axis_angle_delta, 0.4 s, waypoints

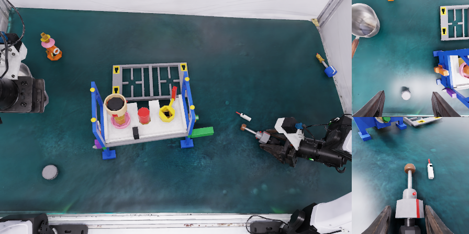R 262 -287 20, 44 75 -50, 86 -51 -1, 49. L 274 310 223, 40 -1 -91, -1 -100 1, 61. Camera -14 21 724, 44 -5 -90, -2 -100 5

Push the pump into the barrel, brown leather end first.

right position: 0.4 0.1 0.1; rotation: -0.30 -0.33 0.89 0.4; gripper: 4.8
left position: -0.1 -0.1 0.0; rotation: 0.16 0.98 -0.05 0.6
